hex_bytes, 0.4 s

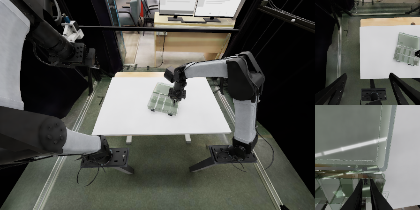R 132 541 443, 2 100 6, 98 0 -22, 18. L -283 245 376, -1 87 50, 100 1 1, 95. Camera 571, 2 80 60, 100 -2 0

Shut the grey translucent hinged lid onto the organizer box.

7F58A25D580978A7CBAD3800800800800800800000
